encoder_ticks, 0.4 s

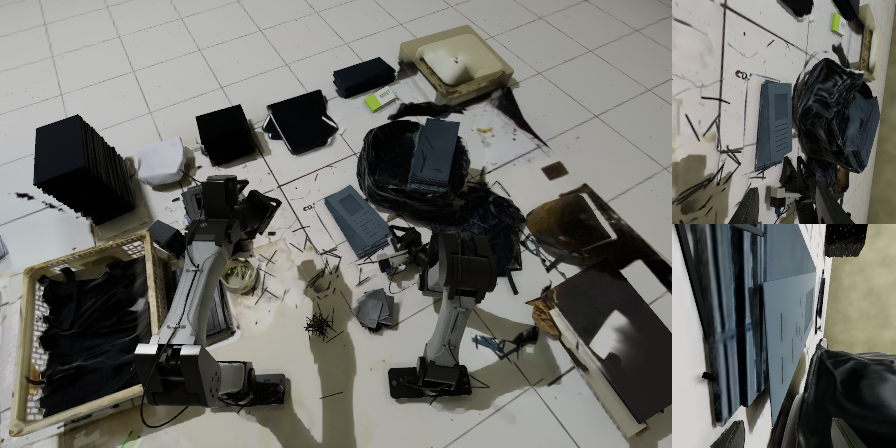R joints -10 121 32 66 -42 -106, 415 -190 33, 79 54 -30, 25 17 95, 53. L joints -4 81 72 -37 24 -55, 385 137 254, 62 -44 -65, 38 -55 74, 38. Camera -92 -11 987, 50 0 -87, -4 -100 -2
1933,3424,2409,2795,1574,839,53,2005,2964,2873,1632,2319,1421,38

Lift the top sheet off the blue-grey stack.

1934,3428,2417,2797,1576,845,53,2005,2964,2873,1632,2319,1421,38
